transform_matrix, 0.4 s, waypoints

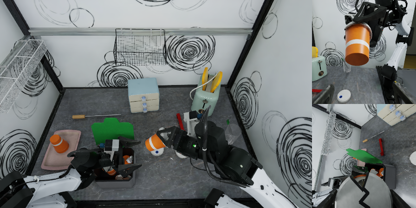R 175 -98 334, 55 71 -44, 9 -57 -81, 74. L 155 9 256, 8 -97 22, -100 -7 3, 89. Camera -132 -48 895, 63 -2 -77, -2 -100 1
right matrix: 0.831 0.092 0.549 0.175 -0.406 -0.575 0.711 -0.098 0.380 -0.813 -0.440 0.334; gripper: 0.074
left matrix: 0.010 -0.997 0.079 0.155 0.219 -0.075 -0.973 0.009 0.976 0.027 0.218 0.256; gripper: 0.089

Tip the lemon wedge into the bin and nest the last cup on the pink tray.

right matrix: 0.821 0.114 0.560 0.173 -0.419 -0.547 0.725 -0.099 0.389 -0.830 -0.401 0.351; gripper: 0.060
left matrix: -0.029 -0.994 0.108 0.160 0.293 -0.112 -0.949 0.010 0.956 0.004 0.295 0.279
